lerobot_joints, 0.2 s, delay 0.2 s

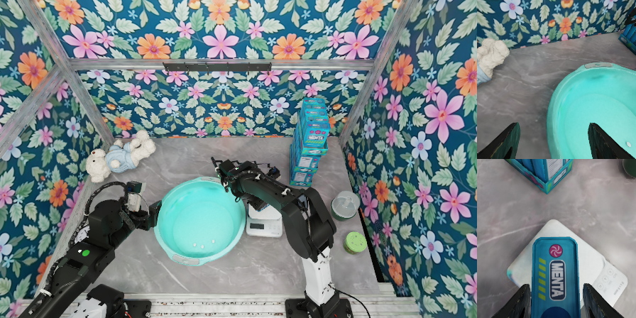R joints 37 114 90 -66 35 93, 356 -156 107, 33 -47 -82, -82 -57 -1, 54. L joints -19 42 30 -13 -1 0, 280 214 211, 86 -27 -42, -30 -95 -1, 69. Camera -112 -61 905, 63 -1 -78, -1 -100 0
{"right_j1.pos": 37.5, "right_j2.pos": 113.8, "right_j3.pos": 89.9, "right_j4.pos": -66.5, "right_j5.pos": 34.7, "right_j6.pos": 93.4, "right_grip.pos": 58, "left_j1.pos": -18.6, "left_j2.pos": 41.5, "left_j3.pos": 30.2, "left_j4.pos": -13.4, "left_j5.pos": -1.4, "left_j6.pos": -0.5, "left_grip.pos": 74}

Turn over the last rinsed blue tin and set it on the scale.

{"right_j1.pos": 39.7, "right_j2.pos": 113.4, "right_j3.pos": 99.9, "right_j4.pos": -78.4, "right_j5.pos": 34.6, "right_j6.pos": 96.2, "right_grip.pos": 58, "left_j1.pos": -18.6, "left_j2.pos": 41.5, "left_j3.pos": 30.2, "left_j4.pos": -13.4, "left_j5.pos": -1.2, "left_j6.pos": -0.5, "left_grip.pos": 74}
